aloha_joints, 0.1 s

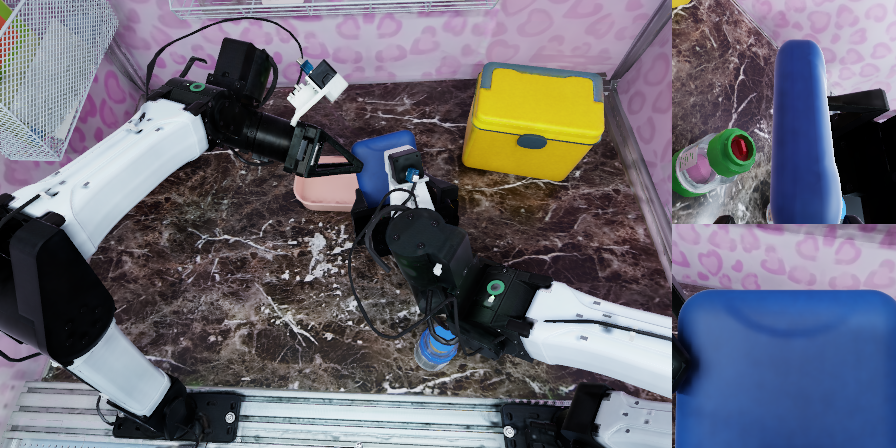R joints 58 76 43 12 41 14, 295 -38 228, 93 25 -29, 26 -96 2, 89. L joints -20 103 87 -45 66 9, 323 20 252, -14 -93 -35, -67 -17 72, 47. Camera -4 -8 699, 46 9 -88, 4 -100 -8
[-0.354, 1.801, 1.524, -0.785, 1.158, 0.160, 0.50, 1.016, 1.328, 0.751, 0.207, 0.714, 0.238, 0.96]

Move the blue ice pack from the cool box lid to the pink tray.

[-0.377, 1.774, 1.491, -0.724, 1.127, 0.113, 0.50, 1.016, 1.328, 0.751, 0.207, 0.714, 0.238, 0.52]
